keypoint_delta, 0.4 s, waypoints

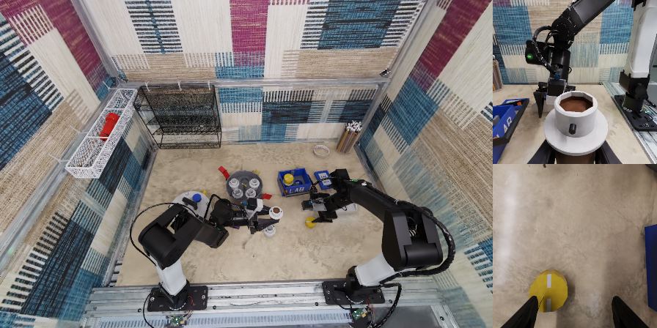R 263 824 404, -48 87 9, -13 -17 98, 71. L 90 709 335, 100 -5 3, 3 1 -100, 36. Camera 882, -1 78 63, 100 1 0

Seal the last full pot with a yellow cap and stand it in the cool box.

R501505493497497485499504495 L500499500499500514500501486
